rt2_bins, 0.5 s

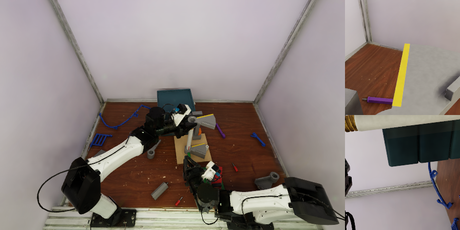R 193 -23 208, 95 32 -7, -10 9 -99, 21. L 336 -44 301, 40 -90 -16, -91 -41 -1, 42. Camera -110 35 874, 64 1 -77, 2 -100 0

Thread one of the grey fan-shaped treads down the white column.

0 128 128 128 128 128 128 203 126 130 82 145 151 130 255
